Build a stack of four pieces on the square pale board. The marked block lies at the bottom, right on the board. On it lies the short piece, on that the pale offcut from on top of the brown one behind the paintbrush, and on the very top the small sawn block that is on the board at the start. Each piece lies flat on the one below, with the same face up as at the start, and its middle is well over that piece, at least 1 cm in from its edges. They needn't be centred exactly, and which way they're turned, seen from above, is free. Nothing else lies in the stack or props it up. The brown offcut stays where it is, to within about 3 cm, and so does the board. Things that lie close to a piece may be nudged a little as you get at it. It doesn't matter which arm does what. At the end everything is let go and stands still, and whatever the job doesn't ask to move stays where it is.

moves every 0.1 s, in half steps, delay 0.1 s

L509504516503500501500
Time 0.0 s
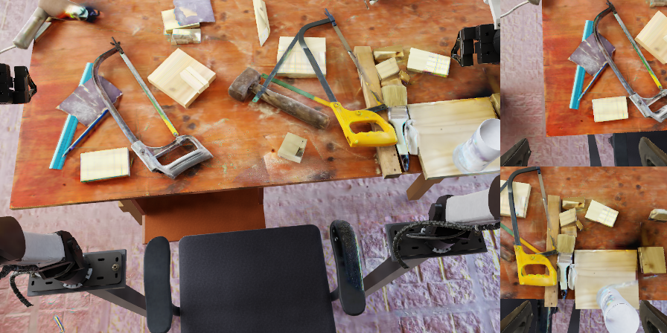C566 R604671387494588548599500512093 L385672366498588548600499506093

L518510534505498502500
L548526554503508501500
L569540569503514501500
L591556582498526501500
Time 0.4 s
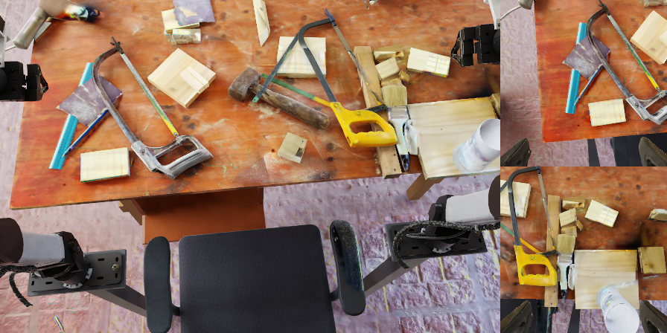C566 R604671387494588548599500512093 L391675370500588548600500500093

L604566585494532500500
L607568588493536503500
L608570586493538503500
L607570582493540503500
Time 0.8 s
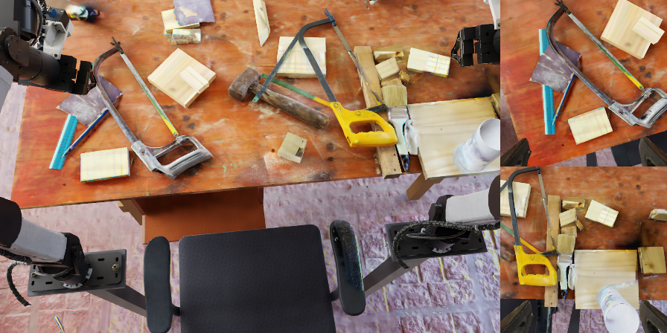C566 R604671387494588548599500512093 L409687382509591541598499479093

L607566582493544505500
L607558584493546505500
L610552585495548504500
L610556580493546505500
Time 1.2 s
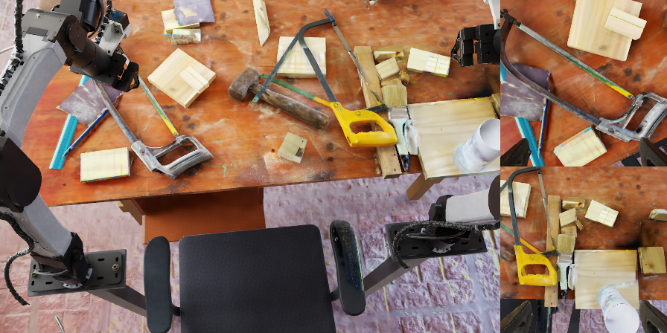C566 R604671387494588548599500512093 L429702396514595528589500455093

L612562573491546504500
L608568570491542504500
L607574567489540505500
L589570559494532502500
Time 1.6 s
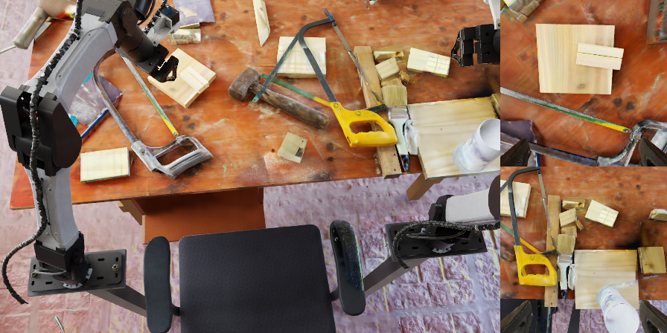C566 R604671387494588548599500512093 L445712409516596523579501439093

L574564550497526499500
L543554521494516500500
L528540510495510498500
L511524500493506499500
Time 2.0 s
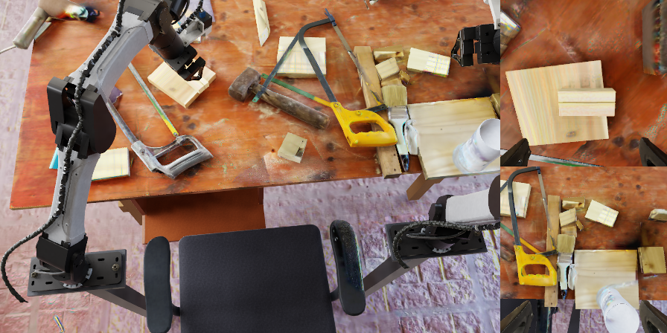C566 R604671387494588548599500512093 L457724418517596520571502430093

L507512497495504498500
L507510497497504497500
L506508493495504498500
L506508493495504498500
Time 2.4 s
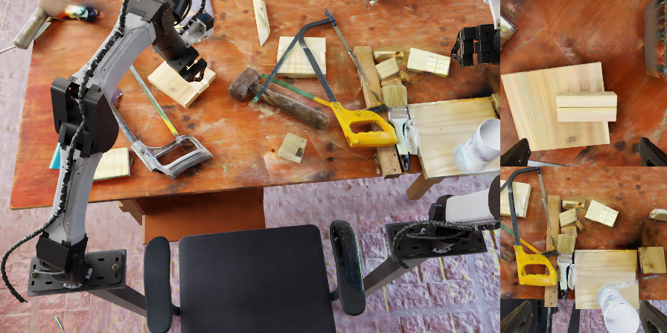C566 R604671387494588548599500512093 L457724418517596520571502429093

L506508493495504498500
L505508496
L503506497
hold
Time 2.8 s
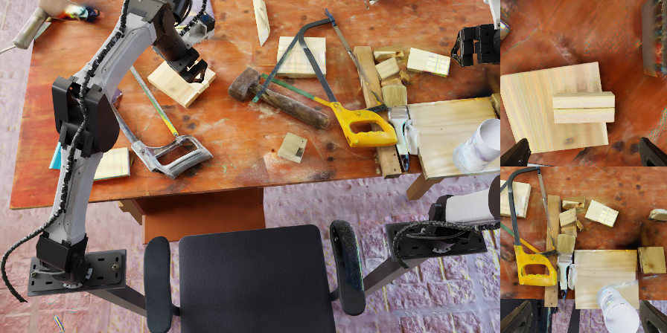C566 R604671387494588548599500512093 L458726417519597518570500428093

hold
hold
hold
hold
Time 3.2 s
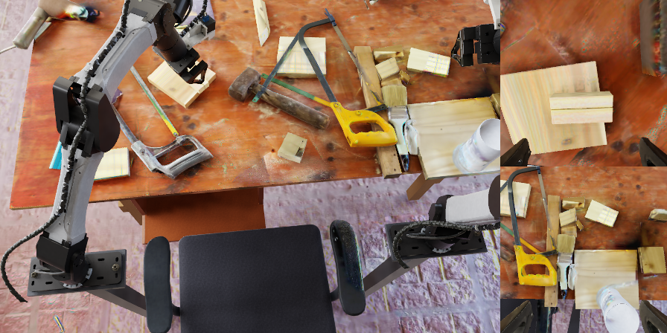C566 R604671387494588548599500512093 L458725417519597517569499428093

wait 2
L505512511504496498500
L508526520507492497500
L509542516506492498500
L505556507500492500500
L505544507500494500500
L506534510504494500500
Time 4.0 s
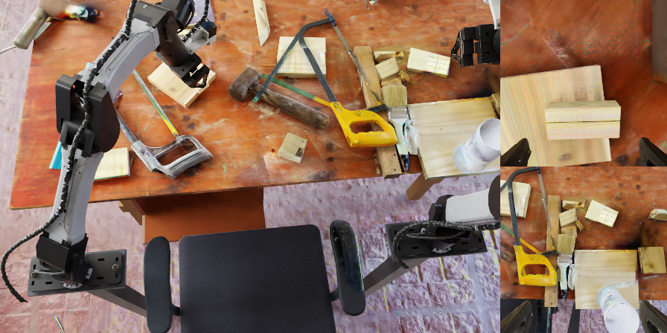C566 R604671387494588548599500512093 L458732418519597518571499429093

L504532509
L502538504499496503500
L502528504
L502526506
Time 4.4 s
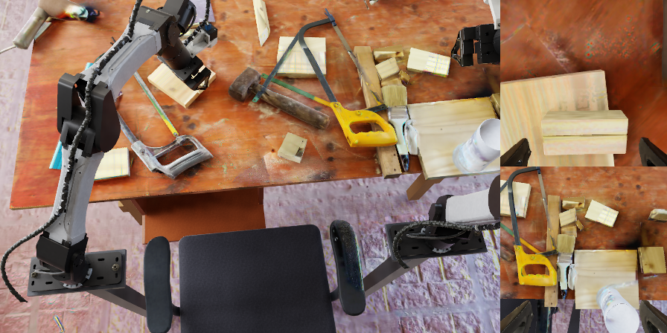C566 R604671387494588548599500512093 L459736419519596518571499430093

L502522504
L502518504
L501516502
L499516498
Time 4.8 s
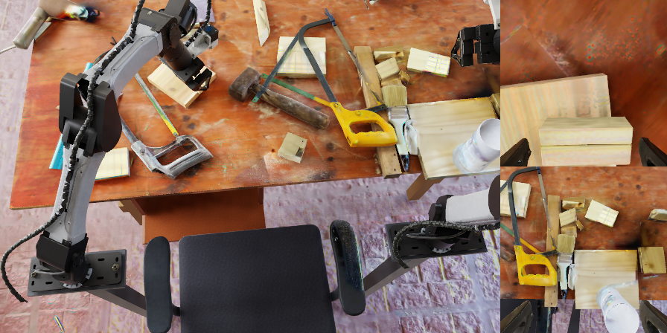C566 R604671387494588548599500512093 L459737420520596519571499429093

L498516496
L498516496
L498516494
L497514497
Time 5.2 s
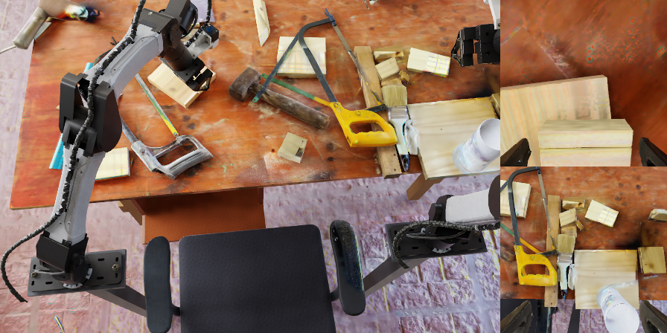C566 R604671387494588548599500512093 L459738419519596519571499430093

L496508500
L497500503
hold
hold
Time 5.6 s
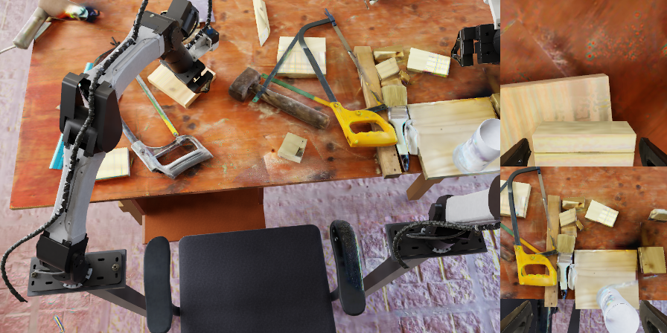C566 R604671387494588548599500512093 L459739419518597519572500431093

hold
hold
L500500500500500500460
L500500500500500500460
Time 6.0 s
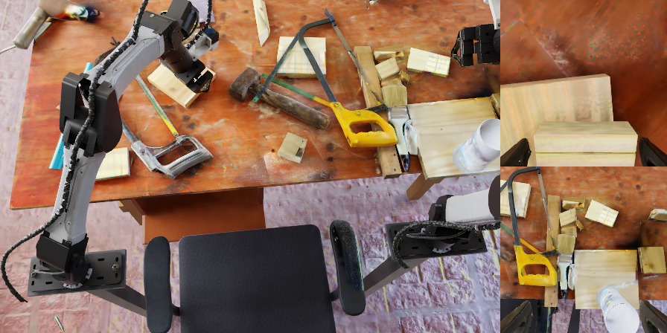C566 R604671387494588548599500512093 L459739419518597519572500431073

L500500500500500500460
L500500500500500500460
L500500500500500500460
L500500500500500500460
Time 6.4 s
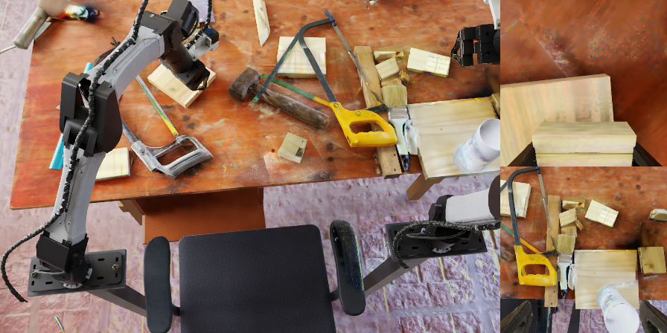C566 R604671387494588548599500512093 L459739419518597519572500431072

R489512515499480498500 L497496493496500502490
R479522532500462496500 L494490485493500503490
R468548548493438494495 L492476481491500504490
R462568556486424493495 L492460480491500504490
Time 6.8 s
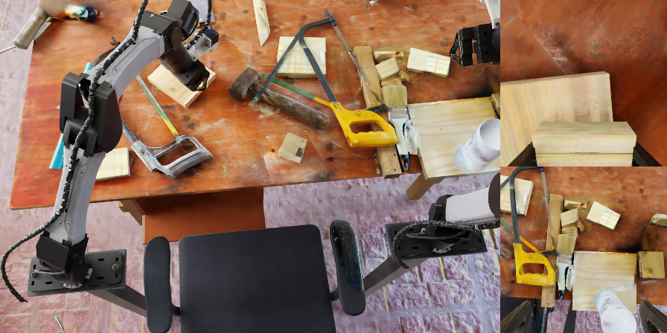C566 R604673389492588547598498520093 L459739419517597517572499431072

R459580560481412490492 L499434503504506498490
R459580558478406489495 L507416523516514491490
R460570555481402486493 L477426501517524493490
R463556552484402487495 L447442470511534495490
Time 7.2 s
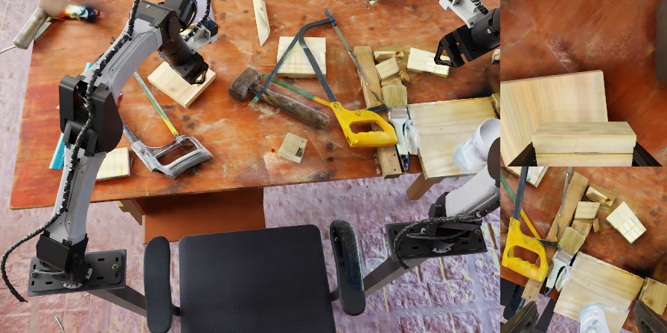C566 R599689401481595527579498561083 L459730420519596520569501428072

R464552545485400484493 L403458438506536498490
R467552541485400484495 L383446440512536493490
R470558543488400481493 L397454453516530491490
R474560547492402475495 L418470464516524491490
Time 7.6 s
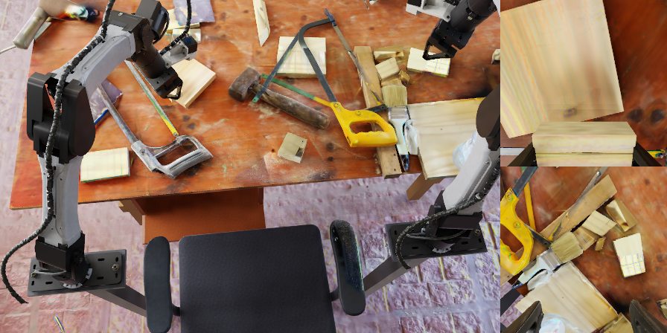C566 R595696412480597515548496588075 L442732407518598511561498421072

R477564544493402473493 L455490475511518491490
R478566541495402472500 L472504475506514493490
R477574539492406471494 L495490487507510491490
R478580541491408471500 L500474500510508492490
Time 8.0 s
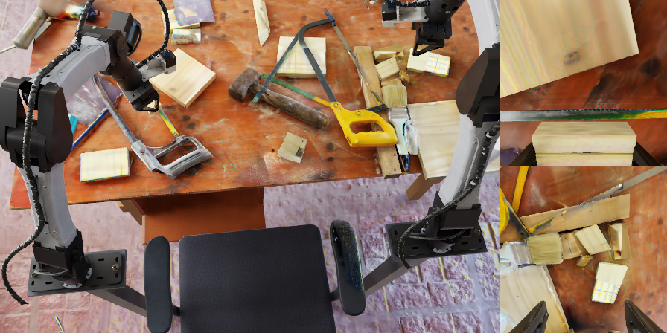C566 R589709424489599506497493600066 L431737400518598508556496417072

R476582548495422476500 L506458509511506491490
R479582550498434479500 L506456510511504491490
R489570520495456487500 L507456506511504491490
R494556496490472491500 L507456506511504491490
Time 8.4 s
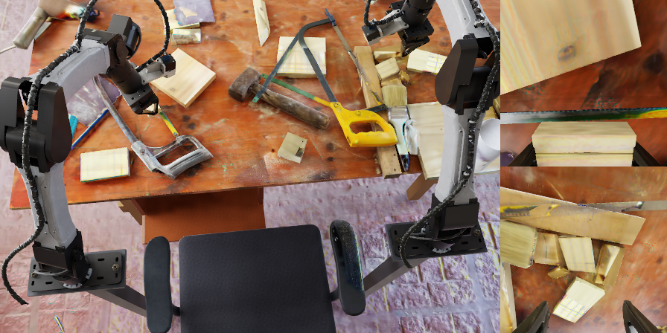C566 R585720431497600504466496594065 L431737401519598509555497417072

R500536483489484494500 L505462507510504492490
R501524480490490496500 L503480503505502496490
R500516483490492497500
R497512482490494497500 L501506497
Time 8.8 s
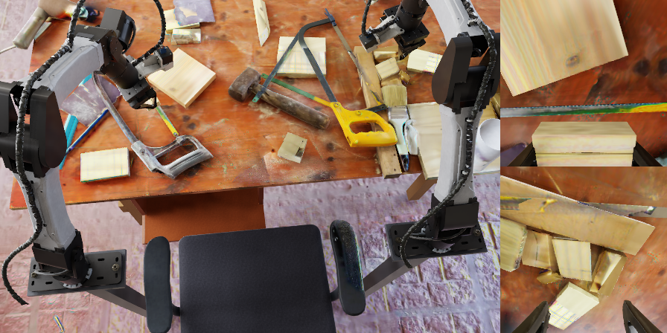C566 R585725432499600503459497591065 L432731402523596514554500416072

R497510482490494497500 L499506498
R499510481490496497500 L499506498
R499510481490496497500 L499506498
R501510482491498499500 L499506498
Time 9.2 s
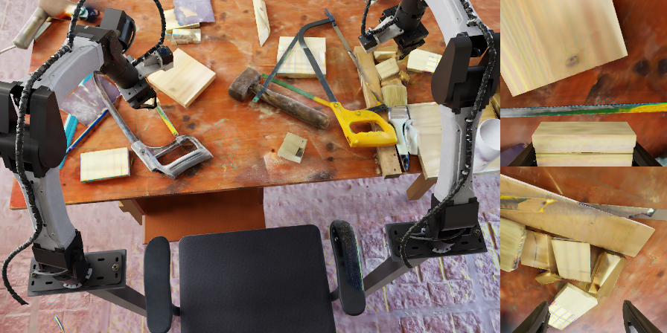C566 R585725432500600503457497590065 L432731402523596514554499416072

R502508484491498499500 L499506498
R500506489494500500500 L499506498
R500502496 L499506498
L499506498
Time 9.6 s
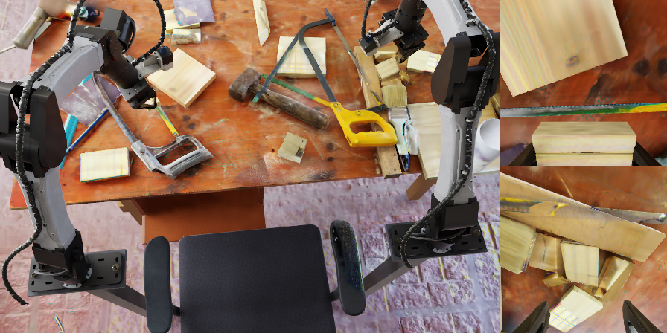C566 R585726430500600500457500590065 L432731402523596514554499416072

L499506498
R499498503 L499506498
R500496504 L499504498
R500496504 L499504498
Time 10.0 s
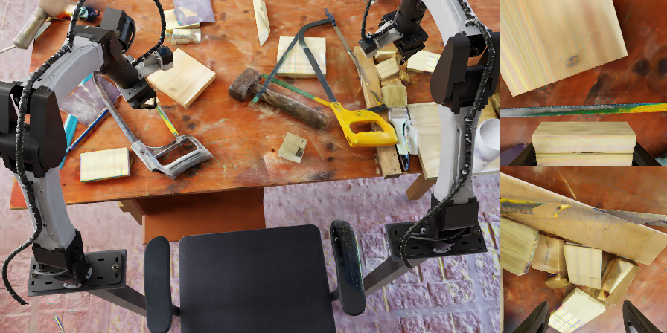C566 R585727429500600498457502590065 L432731402523596514554499416072

R498496505 L500504500
R500496504 L499504498
R500496504 L500504500
R500496504
R497496503
R497496503
R499496503
R499496503
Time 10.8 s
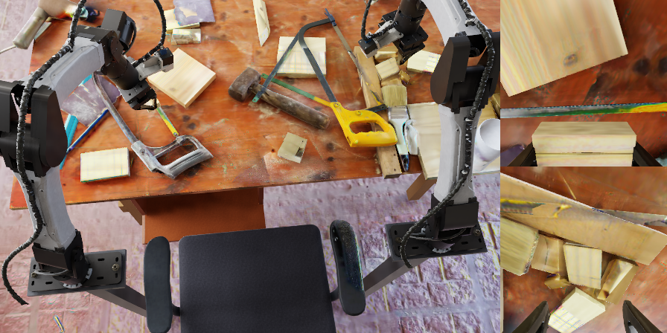C566 R585727430500600498457502590065 L432732401523597513554499416072

R499496503
R497514514507496501500 L488506503506502500490
R495532526513494501500 L476514503510504498490
R497552514509492501500 L467534492508502499490
R499560498502492499500 L462538485506500498490
R500544496502494499500 L477526492507500497490
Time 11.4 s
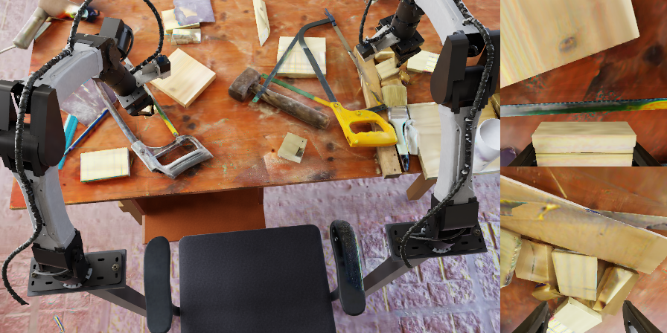C566 R584733431500600500456500590065 L429738399522597511554497416072

R501532497504494498500 L490514502509500496490
R501522497 L499502509511502495490
R501518497 L500502506509502496490
R501512497502496499500 L500502504507502497490
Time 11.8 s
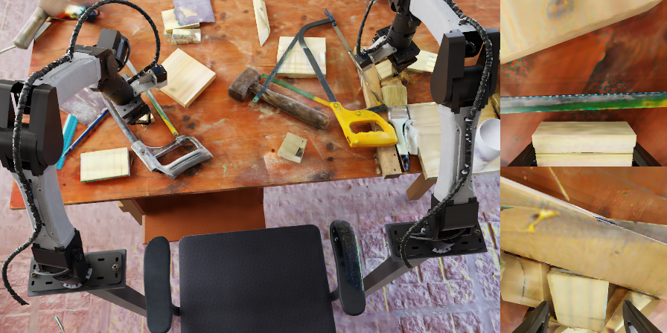C566 R585741430500600499454501589065 L426743398522597511555497416072

R501506497 L500502500
R501506493 L498502496
R502508488 L498502494
R502506488 L498502494
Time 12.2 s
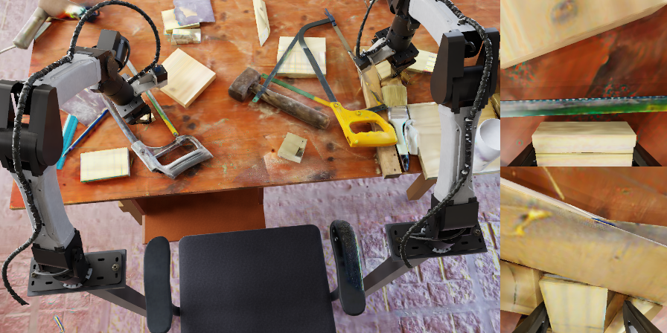C566 R584742431500600500454500589065 L426744398522597513554499416072

R502506488 L498502494
R502506488 L500502494
R502506488 L500500494
R502506488 L498500494
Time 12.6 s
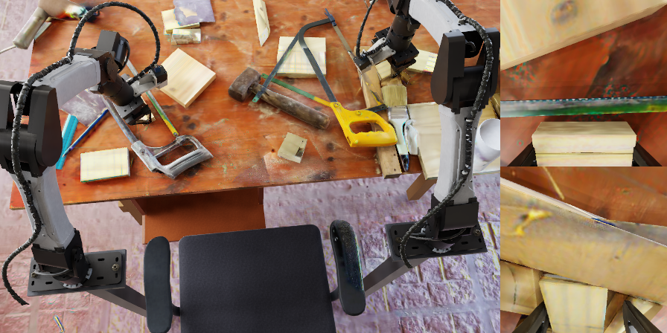C566 R584742431499600501454499589065 L426744398522596514554500416072

R502506488 L498500494
R502506488 L500500494
R503506490 L500500494
R503506490 L500500496
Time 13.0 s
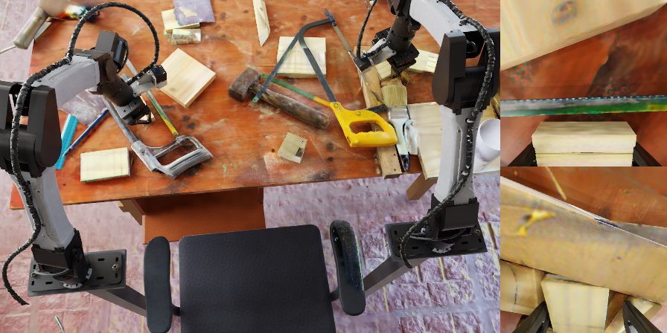C566 R584742430499600502453498588065 L426744398523596515554500416072

R503504490
R503504490495500498460 L499500498498500501522
R501504493495500498460 L498500496498500501522
R499504503500502500460 L499500498498500501520
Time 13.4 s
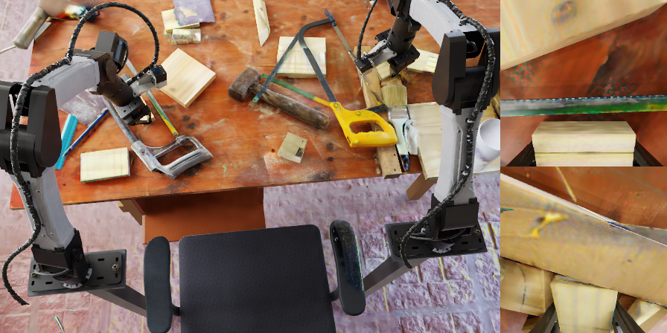C566 R585742429500600499453501588045 L426744398523596514554499416083

R500504504500502500460 L500498504
R498504505500502500460 L501496508
R498504505500502500460 L502496510
R499496498497502499490 L500490504500500500500
R501488491496500500490 L498484496496500502500
R501472487493500499490 L500468494
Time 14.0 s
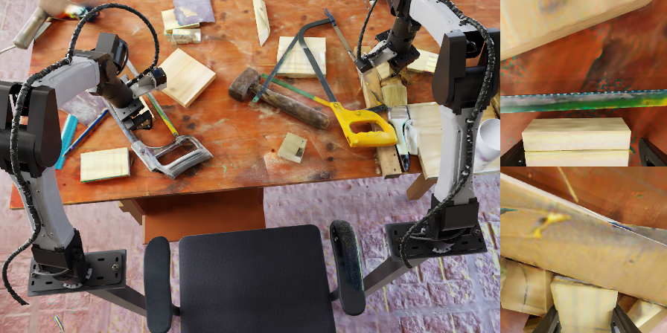C566 R585742429500600499453501588043 L426744396523597511554497416093

R501456482491500499490 L500454494496500502500
R522440502496522500490 L499432492498506501500
R544434517502546499490 L500414489499514498500
R570450523502570499490 L486396471507530497500
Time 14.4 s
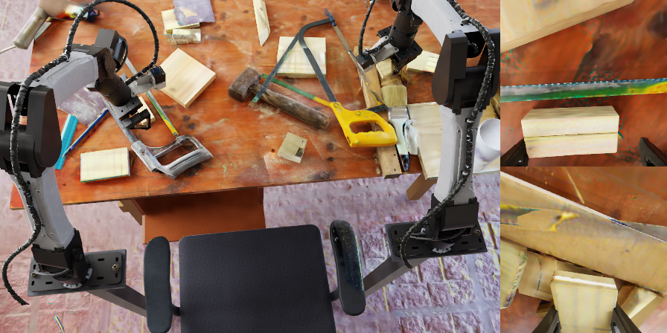C566 R586735429500600498457502590043 L426739395522597507552494415093

R592470519500586500490 L470386454515542494500
R598488514496590500490 L448410415515550494500
R591496512496588500490 L434442384510554494500
R578494516496574500490 L428486365503552497500
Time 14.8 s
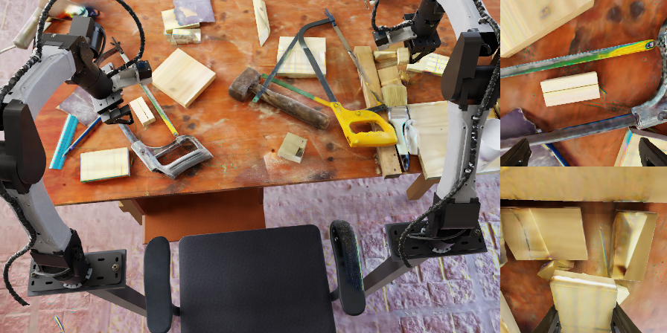C566 R599732433500600498492502600043 L419725388525596511538501407093

R569490515498562501490 L430506371501548497500
R561490516502542499490 L443520398503536497500
R554490515502528499490 L456526419503528497500
R534490510502516499490 L477526443502518495500
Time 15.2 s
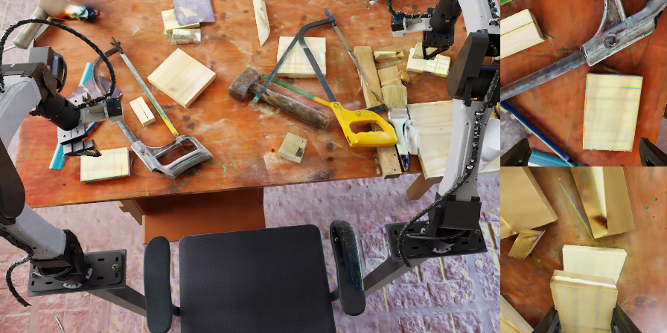C566 R610733436500600498520502598043 L406726369527596505521499402093

R517490506502510499490 L488528460500510496500
R509490496500508500490 L499514481502506495500
R507490497 L504504494503504497500
R506490500 L505496502505502496500
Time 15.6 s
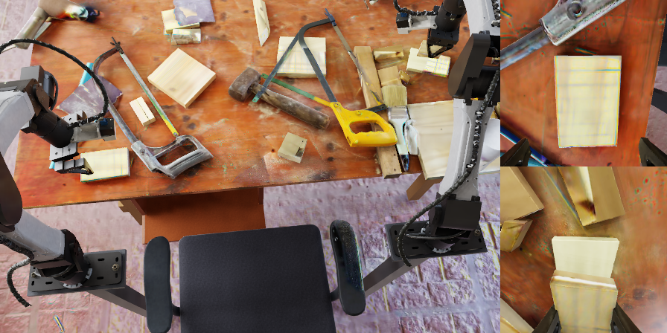C566 R612733437500600499524501597043 L403731362527596501516497401093

R506490500 L506494500
R506490500 L506494500
R507490501 L506494498
R506490504 L506496498
